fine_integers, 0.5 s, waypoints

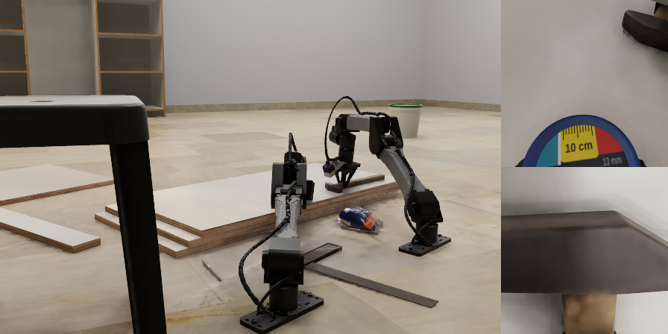R 452 -514 84, 8 0 -100, 100 -5 8, 22. L 456 -280 85, 43 -81 -40, -88 -47 -1, 60. Camera -674 1051 503, 71 -68 -18, -69 -72 0
45181,-51436,8413,22359,21233,967,2152,45594,-27953,8452,19226,-11597,12640,5964

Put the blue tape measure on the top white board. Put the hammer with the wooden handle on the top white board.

45645,-51090,8410,22022,21266,1101,0,44973,-28889,8466,18853,-11456,12657,1959
